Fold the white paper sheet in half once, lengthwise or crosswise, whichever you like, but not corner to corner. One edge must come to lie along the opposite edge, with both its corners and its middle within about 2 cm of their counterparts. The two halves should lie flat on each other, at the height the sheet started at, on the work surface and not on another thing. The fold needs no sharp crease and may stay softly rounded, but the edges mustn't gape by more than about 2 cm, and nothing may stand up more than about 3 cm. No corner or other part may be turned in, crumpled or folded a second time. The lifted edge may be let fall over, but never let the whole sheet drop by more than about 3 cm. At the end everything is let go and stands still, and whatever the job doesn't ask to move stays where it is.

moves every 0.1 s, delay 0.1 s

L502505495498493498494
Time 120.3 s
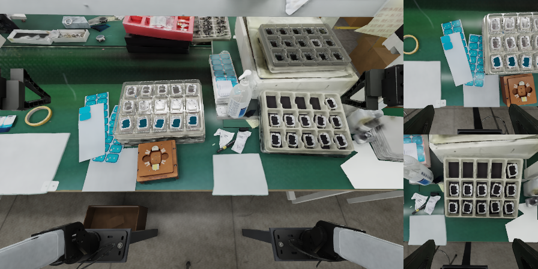C561 R590568309498589545600502501092 L413566305500589545600499503092

L504511491496485496494
L507517486495479495490
L507517481496475495493
L507517478498473495490
L506519478498471495493
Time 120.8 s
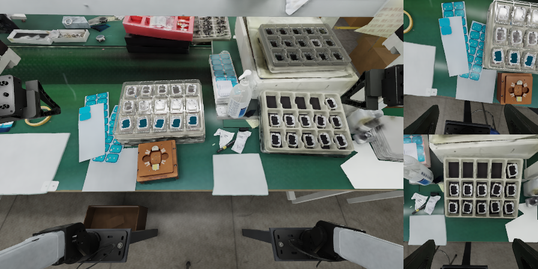C561 R590568309498589545600502501092 L416574301498593537598495520079

L506523479498471495490
L506527479498471495493
L507530479498471495491
L507530479498471495494
L503519486500477497500
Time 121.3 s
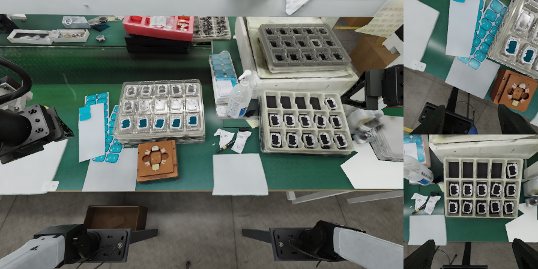C561 R590568309498589545600502501092 L421587291493596527586492550064

L503520487500478497493
L504525487500478497493
L504522487500481498500
L504524488500480497493
L504527488500478497493
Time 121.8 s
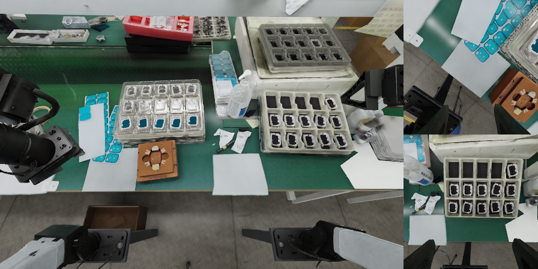C561 R590568309498589545600502501092 L423598284491598520571492570055

L503523489499481498500
L503525490499480497493
L504528491500478497493
L503522492499482497500
L503523492499480497493
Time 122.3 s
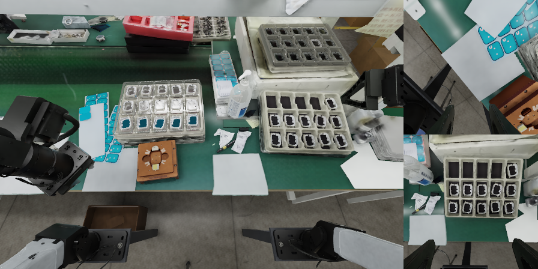C561 R590568309498589545600502501092 L425611279491599512553494584044

L504527494499478496493
L504533491497476495495
L505530493497476494500
L505522495497481495500
L504518497497482495500
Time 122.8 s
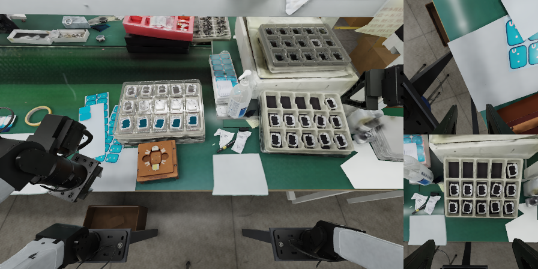C561 R590568309498589545600502501092 L426623276492599506530496595036

L503515498498484495500
L503515498497485496500
L502512498498486496500
L501511499498487496500
L501509500498487496500
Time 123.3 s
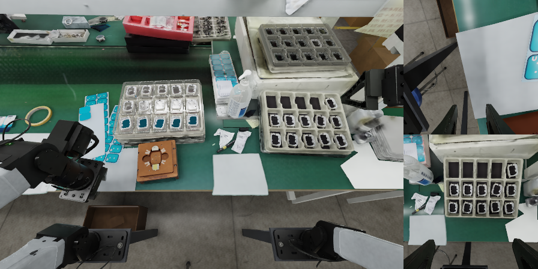C561 R590568309498589545600502501092 L427629275496600502514499599036

L501509500498487496500
L501509500498487497500
L501509499498488497500
L501506500499491498500
L501503500500494498500
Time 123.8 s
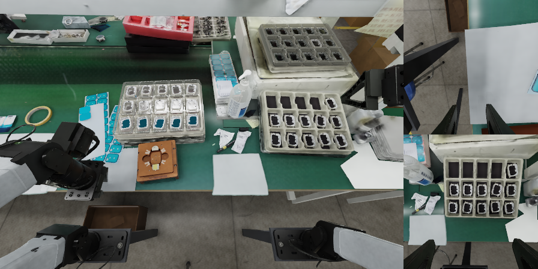C561 R590568309498589545600502501092 L427632274498600498500502600036

L501501501500496498500
L500501500500497499500
hold
hold
L500503501500498499494
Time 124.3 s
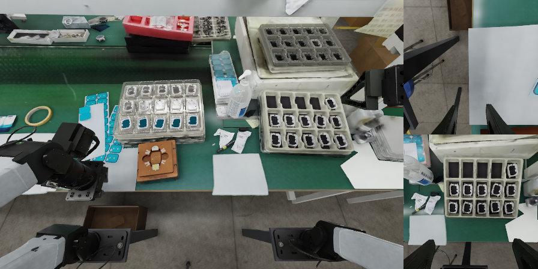C561 R590568309498589545600502501092 L427633274499600498497502600036

L500506501500498499494
L499508499
L499508498
L500508499
L500507499
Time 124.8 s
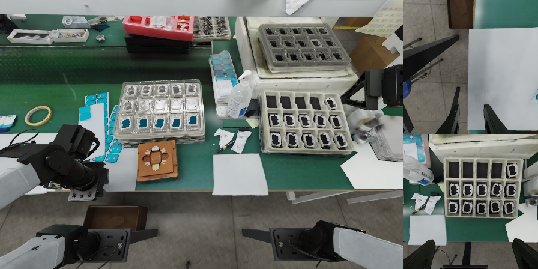C561 R590568309498589545600502501092 L427635275500600498495502600031

L500507499
L500508499
L500507499
L500507499
L500507499
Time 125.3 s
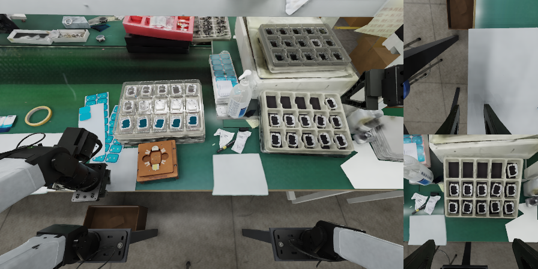C561 R590568309498589545600502501092 L427638275500600498495502600031

L500507499
L500507499
L500508499
L500500500
L500500500
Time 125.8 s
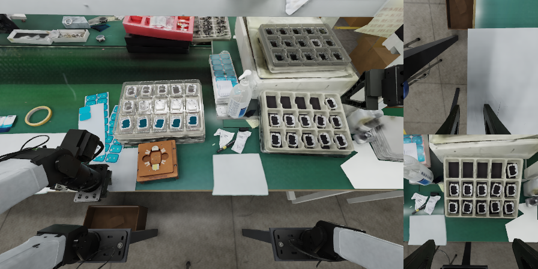C561 R590568309498589545600502501092 L427640275500600498495502600031

L500499500
L500498500
L500497501
L500496501
L500495502
L500494502
L500495502
L500493503502500500495
L500490503502500500495
L500491503502500500471
L500492506503500500474
L500492508503500500492
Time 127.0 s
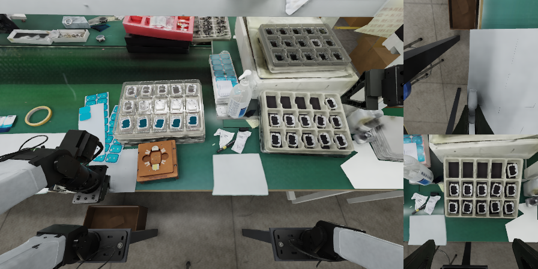C561 R590568309498589545600502501092 L427640273500600497495503600008

L500492508503500500492
L500492508503500500492
L500492508503500500492
L500493508503500500492
L500495506
L500498503
